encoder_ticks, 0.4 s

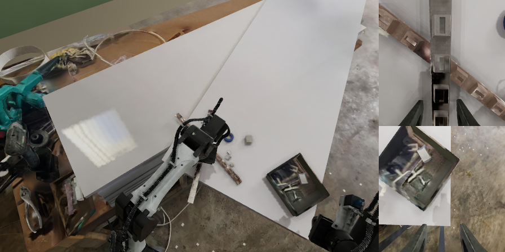R joints -6 79 99 -78 -2 -2, 307 -258 325, 53 -2 -85, -5 -100 -1, 42. L joints -16 109 116 -82 -7 -27, 392 141 236, 27 5 -96, 21 -98 1, 41. Camera 97 52 970, 46 21 -86, 42 -91 0
1981,2948,3177,1160,2025,2020,42,1869,3291,3363,1112,1972,1739,41

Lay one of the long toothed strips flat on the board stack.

1981,2948,3177,1160,2025,2020,43,1869,3299,3356,1118,1964,1741,42
